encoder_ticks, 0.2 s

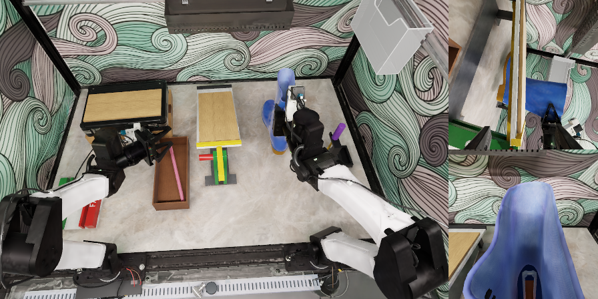R joints 19 65 39 12 18 3, 377 -226 257, 97 1 -23, 2 -100 1, 50. L joints -10 81 30 33 42 -87, 345 130 179, 59 -78 -21, 25 -7 96, 58. Camera -124 -23 853, 52 -2 -85, -5 -100 -1
2263,2791,2494,2184,2250,2084,50,1929,2966,2388,2425,2525,1057,58

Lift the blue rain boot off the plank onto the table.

2257,2819,2445,2260,2243,2085,10,1929,2966,2388,2425,2525,1057,58
